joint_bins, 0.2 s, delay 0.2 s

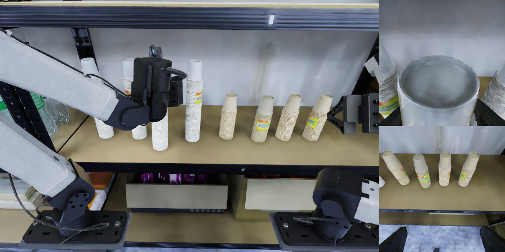R joints 54 9 53 -91 42 35, 109 -312 227, 84 1 -54, 2 -100 1, 92. L joints -49 68 26 31 -51 -10, 309 111 211, 99 4 -12, 4 -100 3, 78. Camera -252 26 430, 84 0 -53, 1 -100 1

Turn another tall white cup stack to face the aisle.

128 128 128 128 128 128 255 150 118 123 124 178 136 216
